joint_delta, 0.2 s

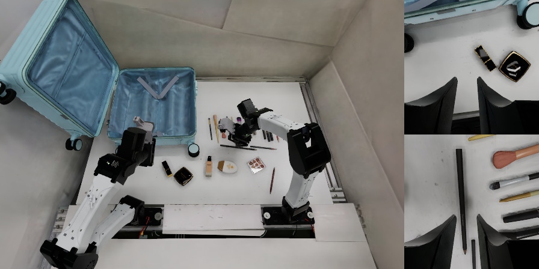R joints 23 108 71 -39 -21 -56, 328 -129 44, 7 43 -90, 99 -15 0, 29. L joints -22 44 49 -53 -8 -8, 198 248 189, 66 -11 -74, -18 -98 -1, 28. Camera -168 40 965, 51 0 -86, -1 -100 0

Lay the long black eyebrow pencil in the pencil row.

R502515485530502499501 L500500500500500500501
